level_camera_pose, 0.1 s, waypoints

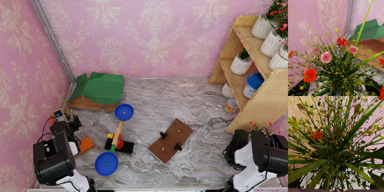R 568 836 365, 87 31 39, 40 3 -92, 92. L -428 798 474, -45 31 84, 88 0 48, 92. Camera 891, 0 78 62, 100 0 0
R642709341587531539540503408092 L393699368455531584588500548092

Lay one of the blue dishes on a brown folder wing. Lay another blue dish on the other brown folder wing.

R638702338586535538541499409092 L397685362456535583588500547092
